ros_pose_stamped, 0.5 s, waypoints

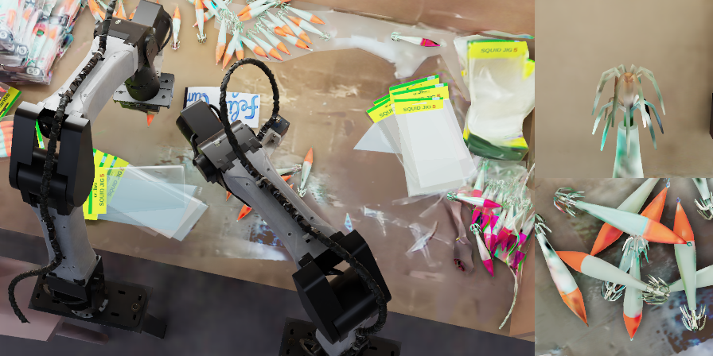R 242 -11 134, 20 -8 -98, -44 -90 -1, 45. L 361 204 77, -3 1 -100, 10 -99 -2, 14. Camera -75 -114 1168, 30 6 -95, 21 -98 0
right_pose: {position: {x: 0.2417, y: -0.0109, z: 0.1342}, orientation: {x: 0.968, y: -0.227, z: 0.107, w: 0.017}}
right_gripper: {position: 0.0454}
left_pose: {position: {x: 0.3606, y: 0.2035, z: 0.0770}, orientation: {x: -0.999, y: -0.051, z: 0.013, w: 0.008}}
left_gripper: {position: 0.0142}

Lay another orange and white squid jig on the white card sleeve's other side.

right_pose: {position: {x: 0.2411, y: -0.0155, z: 0.1355}, orientation: {x: 0.965, y: -0.234, z: 0.116, w: 0.028}}
right_gripper: {position: 0.0447}
left_pose: {position: {x: 0.3619, y: 0.2005, z: 0.0717}, orientation: {x: -0.997, y: -0.076, z: 0.005, w: 0.001}}
left_gripper: {position: 0.0084}
